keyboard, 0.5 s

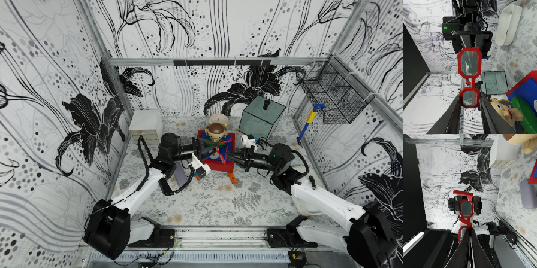R 104 588 375, -97 -1 24, -1 100 2, 6. L 47 580 405, 98 3 21, -3 100 0, 29. Camera 901, -1 77 63, 100 1 0

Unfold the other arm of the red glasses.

R> d8 s6 e13 x6 L> a13 r1 s11 q14 x14
